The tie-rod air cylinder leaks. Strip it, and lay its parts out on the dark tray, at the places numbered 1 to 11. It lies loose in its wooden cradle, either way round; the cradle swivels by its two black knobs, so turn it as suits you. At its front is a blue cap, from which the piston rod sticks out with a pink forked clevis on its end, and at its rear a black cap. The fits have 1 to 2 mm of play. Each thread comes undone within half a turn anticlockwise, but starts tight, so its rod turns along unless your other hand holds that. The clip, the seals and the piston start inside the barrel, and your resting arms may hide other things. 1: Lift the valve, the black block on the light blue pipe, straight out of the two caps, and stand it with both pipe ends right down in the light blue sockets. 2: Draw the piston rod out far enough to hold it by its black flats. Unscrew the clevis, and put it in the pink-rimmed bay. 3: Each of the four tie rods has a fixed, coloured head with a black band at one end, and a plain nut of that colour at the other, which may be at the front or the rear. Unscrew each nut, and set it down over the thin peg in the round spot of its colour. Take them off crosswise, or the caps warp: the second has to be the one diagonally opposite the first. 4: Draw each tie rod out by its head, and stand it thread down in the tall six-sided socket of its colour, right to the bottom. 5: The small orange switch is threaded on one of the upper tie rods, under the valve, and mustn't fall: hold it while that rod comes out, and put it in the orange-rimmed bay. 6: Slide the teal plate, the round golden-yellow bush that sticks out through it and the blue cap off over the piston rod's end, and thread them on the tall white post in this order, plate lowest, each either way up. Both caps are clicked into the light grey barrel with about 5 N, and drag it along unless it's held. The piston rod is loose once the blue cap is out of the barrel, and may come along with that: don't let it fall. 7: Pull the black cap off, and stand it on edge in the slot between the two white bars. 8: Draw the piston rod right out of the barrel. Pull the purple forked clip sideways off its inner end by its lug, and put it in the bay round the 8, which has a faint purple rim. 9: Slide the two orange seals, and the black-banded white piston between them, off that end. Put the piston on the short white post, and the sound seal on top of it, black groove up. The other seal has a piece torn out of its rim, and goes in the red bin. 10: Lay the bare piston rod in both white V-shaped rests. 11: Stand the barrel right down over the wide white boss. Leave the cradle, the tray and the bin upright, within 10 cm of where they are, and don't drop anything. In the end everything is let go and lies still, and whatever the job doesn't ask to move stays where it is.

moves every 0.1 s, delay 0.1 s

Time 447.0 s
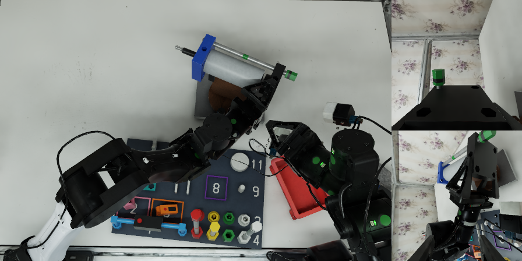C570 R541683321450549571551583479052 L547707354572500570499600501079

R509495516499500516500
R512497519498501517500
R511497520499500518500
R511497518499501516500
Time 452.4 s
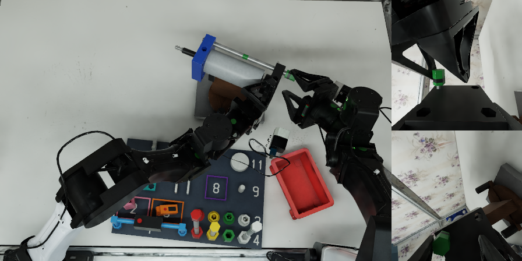C570 R556703358447531579483587455052 L547707354572500570499600501079

R503488510502503501500
R504490508502503501500
R504490507502503501500
R504490507502503501500
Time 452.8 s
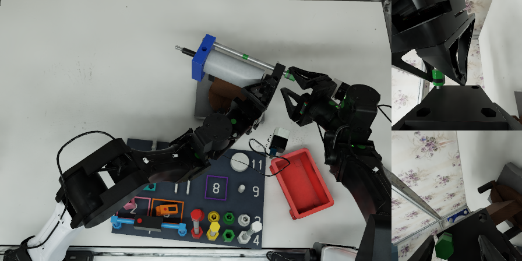C570 R556703359447530579483588455052 L547707354572500570499600501079

R504491507501503501500
R504492507501503500460
R503494505501502500460
R502498502500502500466
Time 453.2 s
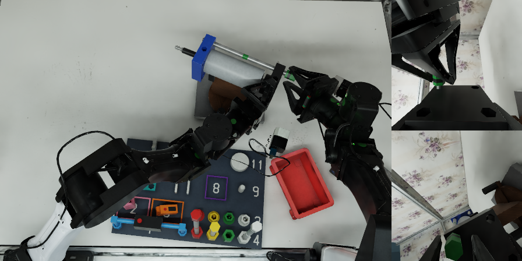C570 R556700360448529581482588457026 L547707354572500570499600501079

R501502500499501500483
R501501500499501500483
R501501500499501500483
hold
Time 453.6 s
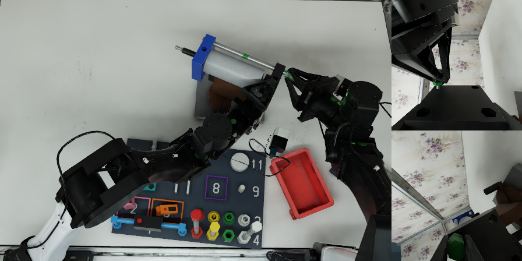C570 R556700361449529581481588457018 L547707354572500570499600501079

hold
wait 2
R503501499498500500490
R505501499496500501490
R505501498495500502490
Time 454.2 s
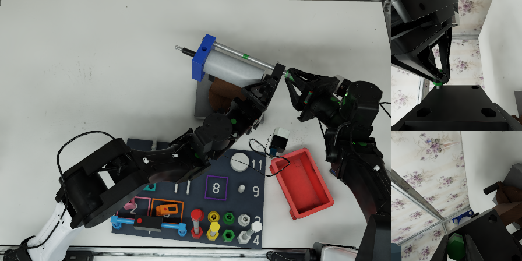C570 R556700361449529581481588456018 L547707354572500570499600501079

R505501497494500503490
R506501496494500503490
R507501496494500503490
R508501495497500501490
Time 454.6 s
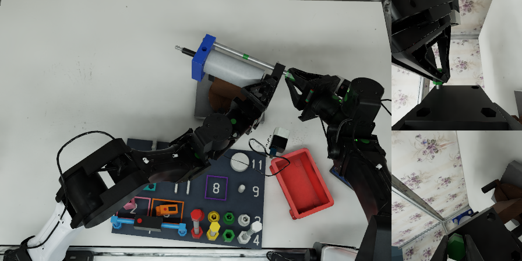C570 R557700361448532579479585452018 L547707354572500570499600501079

R508501495500500499490
R508500495503500498490
R508500496505500497490
R509500495507500496490
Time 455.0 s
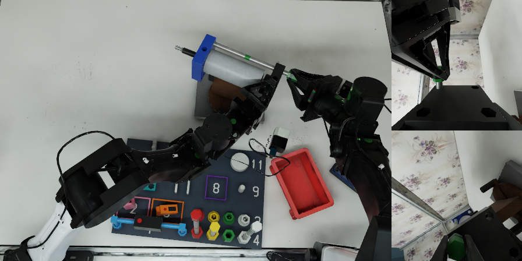C570 R558700360447533578478584451018 L547707354572500570499600501079

R510500495508500496490
R512500494507500496490
R512500494506500497490
R513500493504500497490
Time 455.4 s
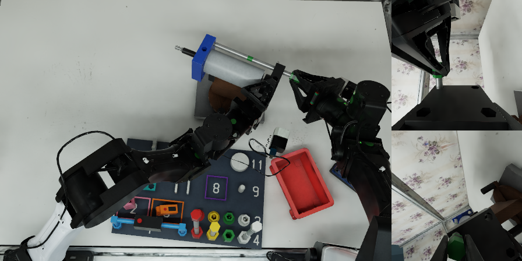C570 R559700359448530580480586454018 L547707354572500570499600501079

R512500494504500497490
R512500493503500498490
R513500493503501498490
R514500492503501498490
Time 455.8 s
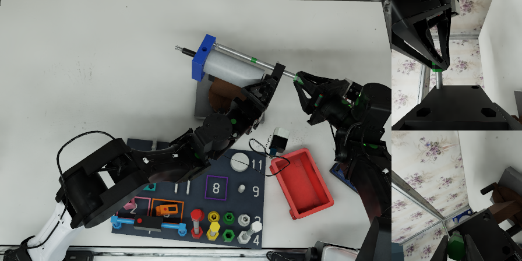C570 R561700358448530580480587455018 L547707354572500570499600501079

R512500493502501498490
R510500495
R507501496
R506501496
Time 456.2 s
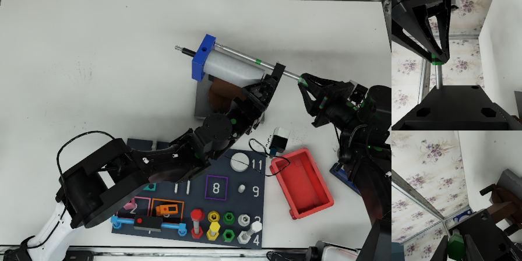C570 R563700357448529580480587455018 L547707354572500570499600501079

R505501496
R505501496
R504501497
R502501498
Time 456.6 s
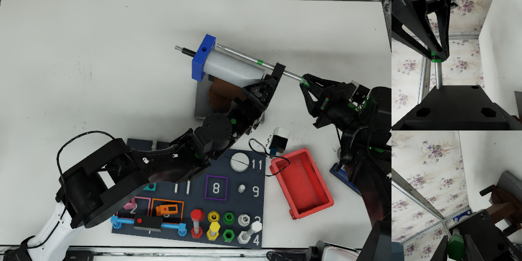C570 R564700357449529581481588456018 L547707354572500570499600501079

hold
hold
hold
hold
